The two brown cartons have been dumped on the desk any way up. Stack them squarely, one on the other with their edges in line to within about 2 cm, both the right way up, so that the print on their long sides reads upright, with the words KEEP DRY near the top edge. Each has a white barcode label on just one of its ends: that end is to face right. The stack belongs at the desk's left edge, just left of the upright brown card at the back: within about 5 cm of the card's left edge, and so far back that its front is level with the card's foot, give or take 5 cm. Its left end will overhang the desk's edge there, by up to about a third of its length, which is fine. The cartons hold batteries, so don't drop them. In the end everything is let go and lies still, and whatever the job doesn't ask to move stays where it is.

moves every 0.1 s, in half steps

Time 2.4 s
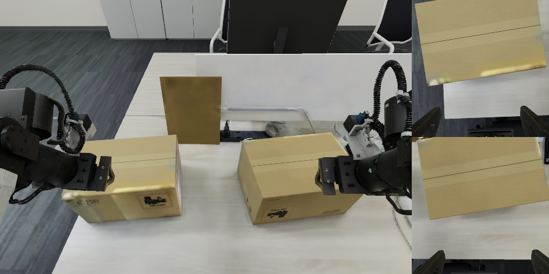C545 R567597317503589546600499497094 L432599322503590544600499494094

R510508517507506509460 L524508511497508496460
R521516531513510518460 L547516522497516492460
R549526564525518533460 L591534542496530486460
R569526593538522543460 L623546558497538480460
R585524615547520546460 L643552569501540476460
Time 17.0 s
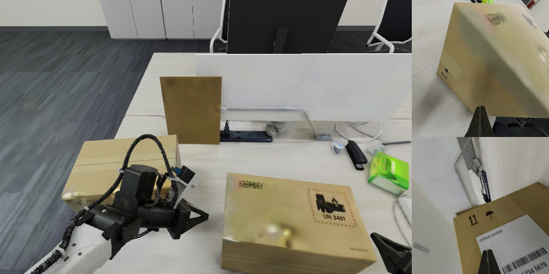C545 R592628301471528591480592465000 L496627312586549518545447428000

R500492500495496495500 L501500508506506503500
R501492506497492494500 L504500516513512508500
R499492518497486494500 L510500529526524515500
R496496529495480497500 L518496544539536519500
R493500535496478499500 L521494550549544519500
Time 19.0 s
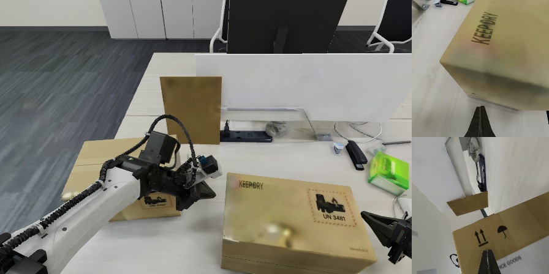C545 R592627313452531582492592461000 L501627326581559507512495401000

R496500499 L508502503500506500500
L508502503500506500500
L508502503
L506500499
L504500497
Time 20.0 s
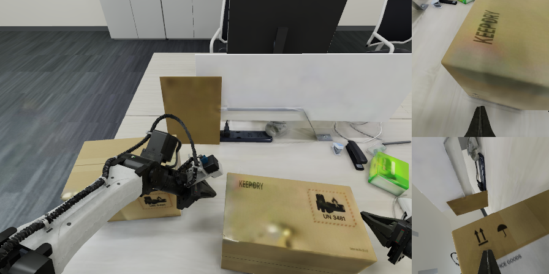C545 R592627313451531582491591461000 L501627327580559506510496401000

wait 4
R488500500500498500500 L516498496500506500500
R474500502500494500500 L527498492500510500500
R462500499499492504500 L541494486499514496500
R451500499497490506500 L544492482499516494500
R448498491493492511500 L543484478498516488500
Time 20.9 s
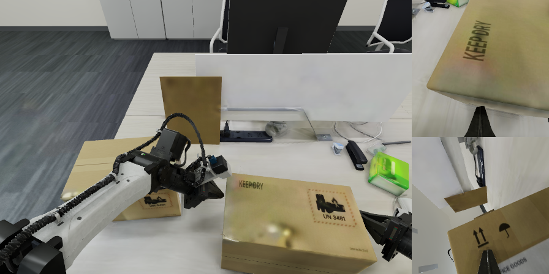C545 R587627315447530579492591459000 L507627326581559500504495400000

R448494489492494515500 L541478476500518484500
R447492485490494517500 L546468469501522480500
R437490482487492524500 L557458460502526473500
R439490494487488522500 L555460474505524475500
R440490506489484520500 L551460489507520475500
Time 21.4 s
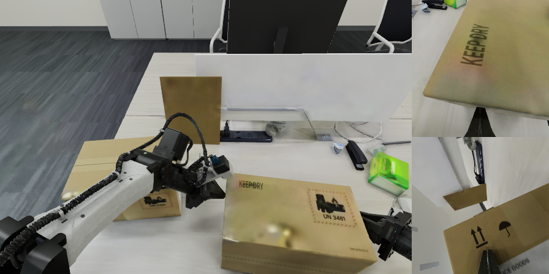C545 R586627315445531578492591459000 L507627326581558498502494400000

R443488526492478517500 L549460507507516477500
R444486544494472517500 L548460526511514476500
R443486567499468518500 L545458550515510476500
R438486579500464518500 L544460569519506477500
R432488590502462518500 L542462581521504477500
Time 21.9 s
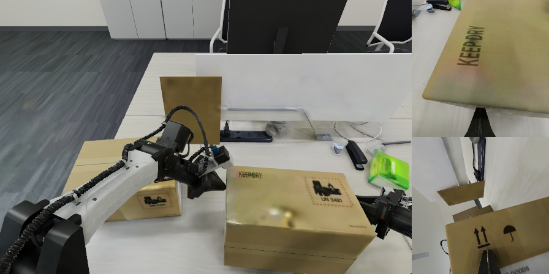C545 R587626327437533570504592461000 L508626333582557498504492400000

R425490597504460516500 L540464583519504479500
R417490598506462515500 L540466585517504479500
R413490599508462513500 L540466583518504481500
R407488600510462513500 L541464577516506482500
R403484600510462513500 L542464573516506482500
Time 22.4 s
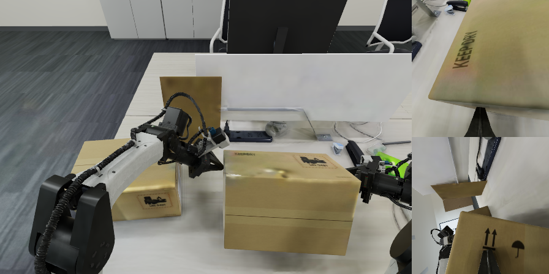C545 R586627347427534560519594470000 L507628351582557504510492401000

R399480601514464512500 L546460572516508482500
R397474599516466514500 L550454570518510481500
R393466600518466516500 L556448569519510479500
R389460602521466517500 L560440568523512477500
R388452594523468519500 L565432560525514474500
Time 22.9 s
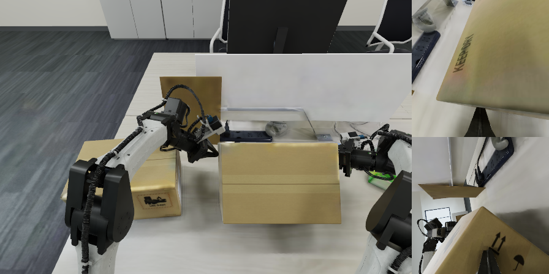C545 R583632368423537553533593483000 L505632368579561509518491402000

R388444580521470521500 L572426551524518472500
R390440564519472524500 L576422536522520471500
R388440554518472526500 L580420525522522471500
R387430530516474530500 L581412499520524469500
R387422514515474534500 L580404479520526467500
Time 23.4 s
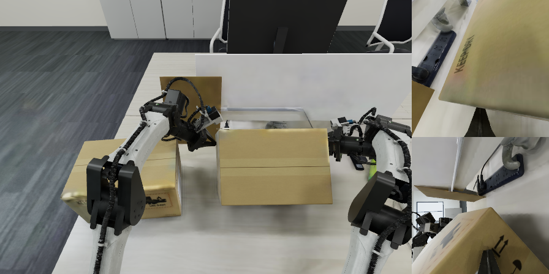C545 R582632380423537551540591494000 L504633379578562512521492403000

R394410466504482540500 L588392421513532462500
R402400431498488545500 L594380376506538457500
R403388414494490547500 L590368364508538458500
R407384414490492542500 L587366369513538460500
R410390420490494542500 L583370382519534463500
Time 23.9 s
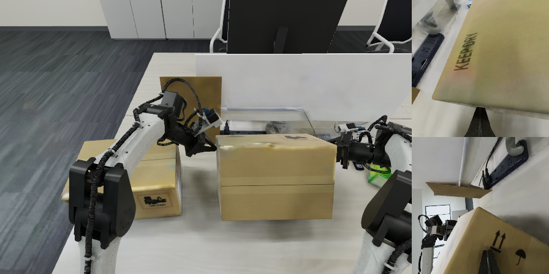C545 R582626369422534553533594488000 L503627367580559507518488402000

R415390411490496542500 L578368378525534462500
R419398396485500540500 L573374371525532464500
R424408389483504541500 L567382372528532466500
R429420381481508539500 L565390374532532465500
R433426378479512537500 L560398381536530465500
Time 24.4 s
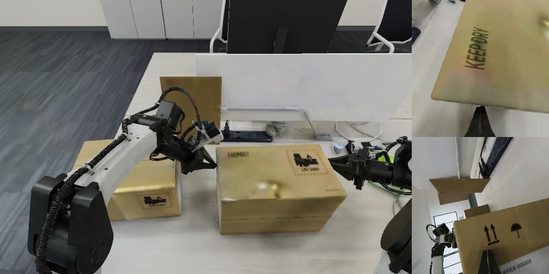C545 R582623350425534557523594473000 L502623347579561502515485402000

R433430380481514537500 L563400384539532460500
R438442375475518538500 L561412370531534463500
R440466375467518541500 L559432369525534464500
R440486375461520542500 L554452367520536467500
R438506373453518541500 L554472367516538468500
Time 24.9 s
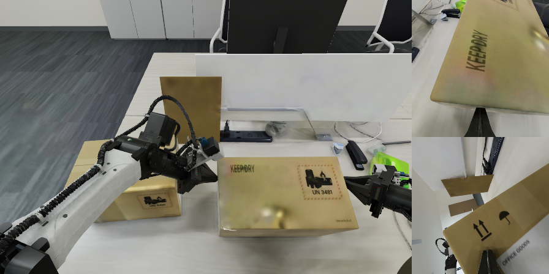C545 R582617330433530568510594468000 L502616331583555507509500400000

R436522374448516535500 L552488368510538470500
R430544376442512532500 L551512372507538475500
R426562375437508527500 L549536374503538479500
R423574379433500523500 L548554380498536484500
R417586384426492520500 L547570386494534489500
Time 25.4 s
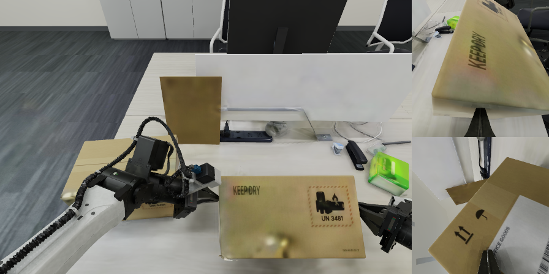C545 R582619315444531577496592460000 L503615316589546507501511401000

R412590391424484519500 L544582397489532495500
R409590396426480518500 L543590403486530500500
R408586402426476518500 L542594411482528504500
R404584404426472518500 L539598418481526509500
R430588419434472503500 L527616430475516522500
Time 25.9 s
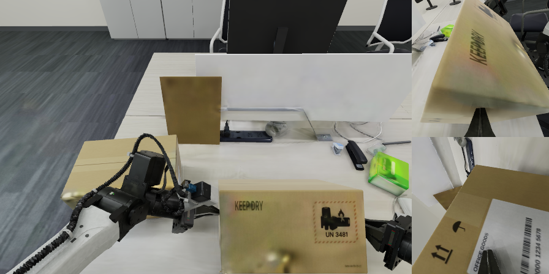C545 R582625308447542573499586449000 L503618309591541502496514401000

R456590431440474488500 L512636438468506535500
R484588446449480481500 L494640444465496541500
R511578462462488475500 L479640450466490545500
R534558471472500486500 L450618462473480538500
R562538483483512494500 L419574481483466525500
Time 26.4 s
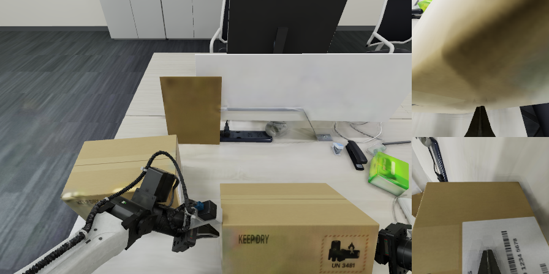C545 R584636303448562559513574433000 L501634302585553495495498400000

R557524492490512497500 L424552490489466522500
R546510496497510494500 L449522497496476513500
R500500500500500500500 L500500500500500500500
R500500500 L500500500500500500500
hold
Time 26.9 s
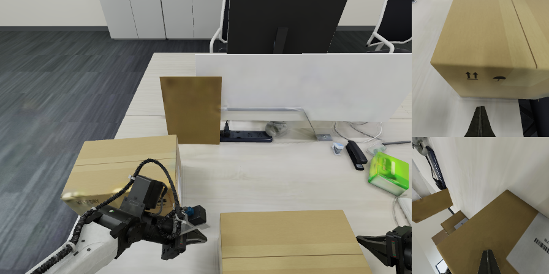C545 R589637302449563558510572431000 L495637302582557501503496400000

L496492503
L498492502
L498492500
L498494500
L498494500
L498494500
L498494500
L498494500
L500494500
L500494500
L498494500
L498494500
R502500498496500499500 L500496500496492499500
R502502498494498497500 L504498497490488497500
R503504494489494493500 L507500495475476493500
R503506492485492492500 L511504492464466491500
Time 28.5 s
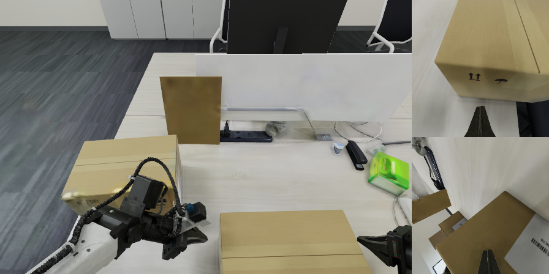C545 R589637302450566557513570430000 L495636301583556501509489401000

R503508490481490491500 L514508488456460490500
R500510488479490491500 L515510490452456488500
R500510486479490491500 L514508498454456488500
R500510486479492493500 L512508502456458488500
R500508488481494495500 L511506507464462491500
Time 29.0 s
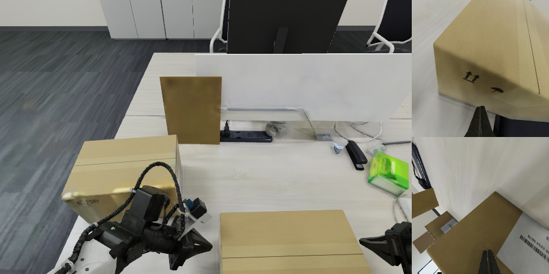C545 R590638301452574547523563426000 L498638298586552502527459413000

R500508488483494494500 L509504509471466492500
R499508490485496496500 L505502509481472493500
R499506492488498498500 L503502510487478494500
R497504494490500499500 L499502510494482497500
R497504496492502501500 L499502508500488498500
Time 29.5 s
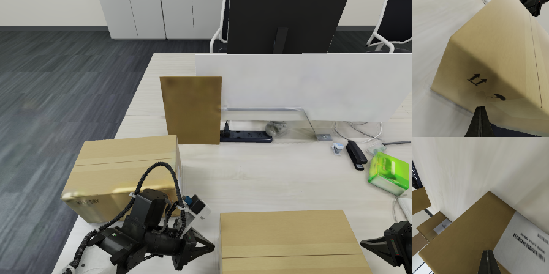C545 R591639300453577542528559424000 L499639298587549504534446423000

R497504496492502501500 L499504508504490499500
R497502496492502501500 L499504506506492499500
R497502496492502501500 L497504506506492499500
R498502498494502503500 L497506506506492499500
R498502498494502503500 L497506506506492499500
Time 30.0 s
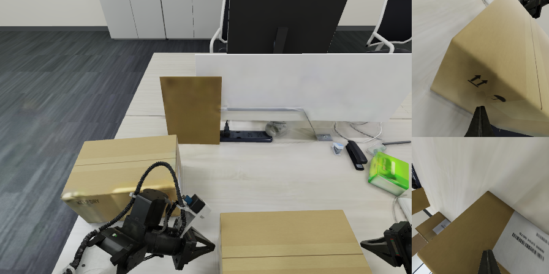C545 R591639300453578541528558423000 L500638298587549504534445424000

R496502499494502503500 L497504506506492499500
L497504506506492501500
L497504506506492501500
L497504506506492501500
L497504506506492499500
L497504506506494499500
L497504505506494499500
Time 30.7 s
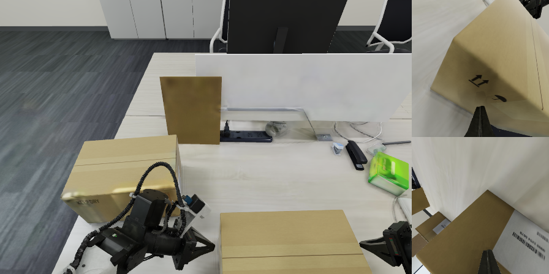C545 R590639299452578540527557422000 L499639298587549504535445424000

L497504505506494499500
L497504505506494499500
L497504505506494499500
L497504505506494499500
R482500499500496498500 L505504505506496499500
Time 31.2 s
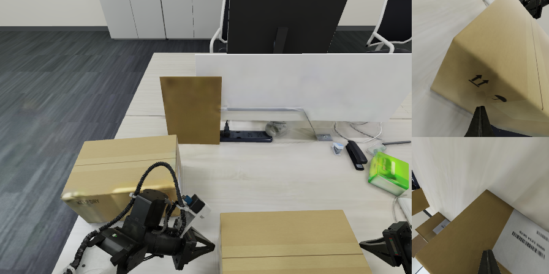C545 R590639299452578540526556422000 L500639298587549504535445424000

R463500497500492498500 L511504507506498499500
R446496491499490504500 L523498507506502499500
R435494485497490508500 L532498510506506499500
R434486479496494517500 L530490512507506495500
R432482477493496525500 L529476518513504490500
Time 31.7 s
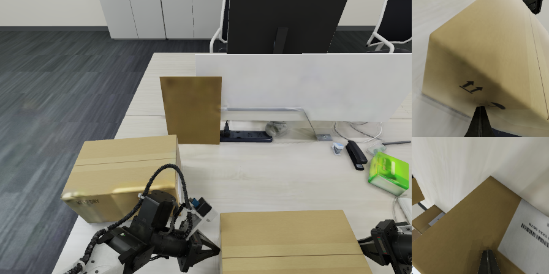C545 R583639299448578535530555422000 L503640296587549500531445423000

R428476474493500533500 L528460516518506485500
R411468468488502544500 L532452514520508483500
R412468478492500542500 L529452522522504485500
R414468488494498541500 L525452533522500485500
R411468502498494541500 L520452544524494487500
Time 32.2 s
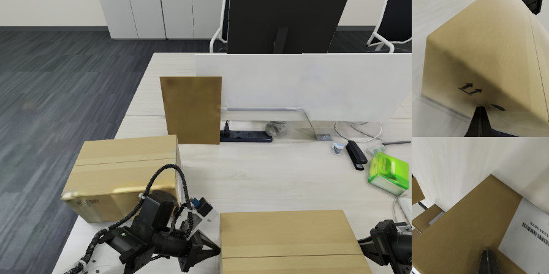C545 R582639299447577535530555422000 L503640297587549500531445422000

R411466516502490542500 L516450556527490488500
R410466535508488543500 L510450571529484492500
R408466549511486547500 L506448584531480494500
R406466562513486551500 L501444597532476496500
R405464572517486552500 L498442605534472497500
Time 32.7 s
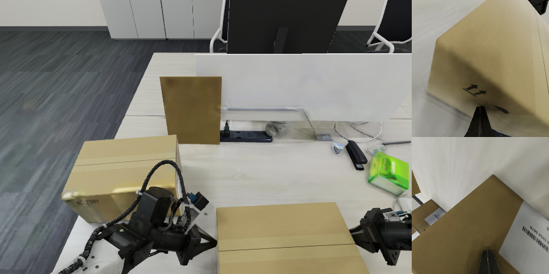C545 R580640307444577530539557428000 L501641302585552508539448424000

R405462576519488552500 L498442603534474495500
R405460574519488552500 L501440597534478495500
R411458569517490550500 L504440588531482494500
R414456562515492550500 L507438582531484492500
R417456554513494549500 L510438573529488490500
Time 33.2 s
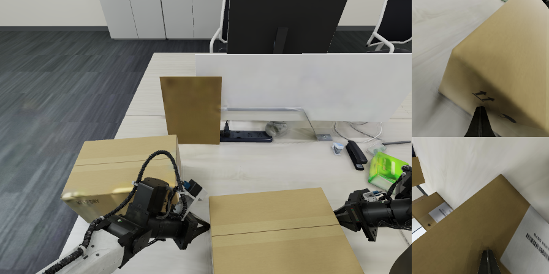C545 R576641318436572528543563436000 L497641312579557521552454428000

R418456548513494547500 L514438569529490490500
R423454539510496545500 L515438563529494488500
R424454533508498543500 L516438558529496488500
R443464528511500535500 L509450553525492492500
R463472525515502524500 L503462548520488497500
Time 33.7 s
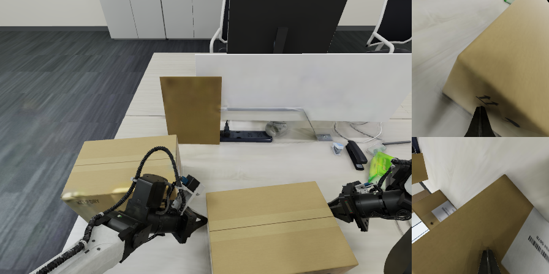C545 R574641323434570527544566439000 L495641316577558525556456430000

R490482514514508516500 L492474529514488500500
R515490506513512508500 L482488513506488503500
R546490508513520508500 L450488507506478503500
R570492512513526508500 L424488503504470501500
R562494512511522507500 L430498502502472502500
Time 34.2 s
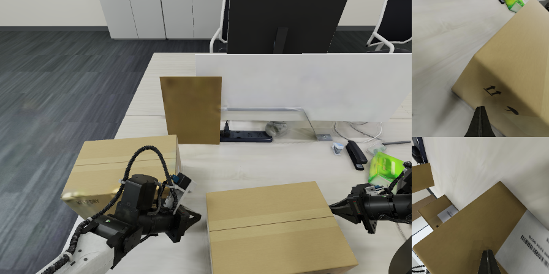C545 R581640323435568534538568437000 L489637317575556534561459433000

R534494513511514507500 L455512498497482505500
R508494511509506507500 L481520497493490505500
R500494512509504505500 L487520496495492505500
R502494512509502505500 L488518498495492505500
R502494512509502505500 L488516500497492505500
R502494512509502505500 L488516500497492505500
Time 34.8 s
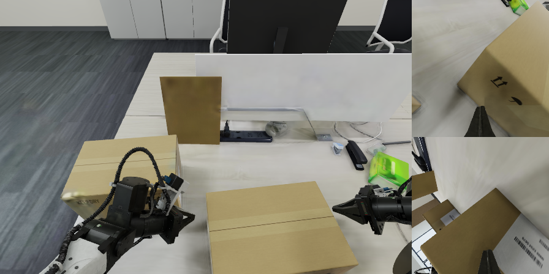C545 R583640323436568536536568436000 L487637317574557536563458435000

R499496510509504505500 L488514500497492505500
R499496510509504505500 L488514500497492505500
R501496508507502505500 L490516499497492505500
R501498508506502503500 L490514501497492505500
R501498508506502503500 L488514502497492505500
R501498508506502503500 L488514502497492505500
R501498508506502503500 L488514502499492504500
R501498506506502503500 L490514501499492504500
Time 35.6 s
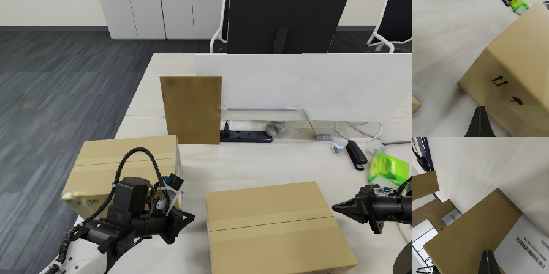C545 R583640324436567538535569436000 L487637317574557536564458435000

R501498506506502503500 L488514502499492504500
R503500506505502503500 L488514502498492502500
R503500506 L488514502498492502500
R503502504 L490512501498494502500
R503500504 L490510501498494502500
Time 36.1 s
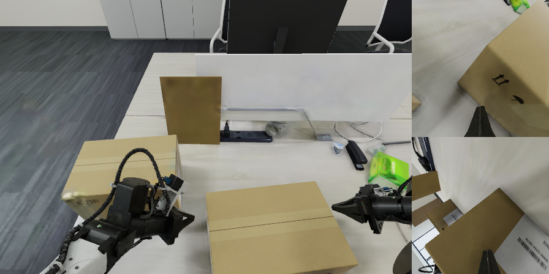C545 R583640324435566538534570437000 L486638316574558535564458435000

R503500504 L490508503498494502500
R503500504 L490508503498494502500
R503500504 L490508503498494502500
R503500504 L490508503498494502500
R503500504 L490508503498494502500
R503500504 L490508503498494502500
R503502504 L492508501498494502500
L492508501498494502500
L494508501
